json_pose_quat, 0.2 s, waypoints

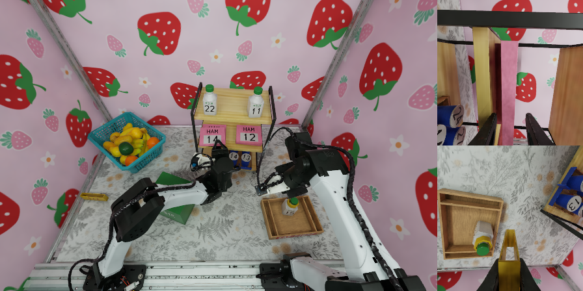R 240 -272 215, 26 9 -96, 91 30 27, 17. L 437 -59 199, 99 11 -3, 3 1 100, 31. Camera -52 -59 791, 63 0 -77, -1 -100 0
{"right": {"position": [0.240, -0.272, 0.215], "rotation": [0.080, 0.581, 0.803, 0.111], "gripper": 0.017}, "left": {"position": [0.437, -0.059, 0.199], "rotation": [0.468, 0.476, 0.537, 0.516], "gripper": 0.031}}

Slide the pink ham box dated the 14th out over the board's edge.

{"right": {"position": [0.240, -0.272, 0.216], "rotation": [0.078, 0.580, 0.803, 0.112], "gripper": 0.000}, "left": {"position": [0.445, -0.061, 0.202], "rotation": [0.470, 0.480, 0.534, 0.513]}}
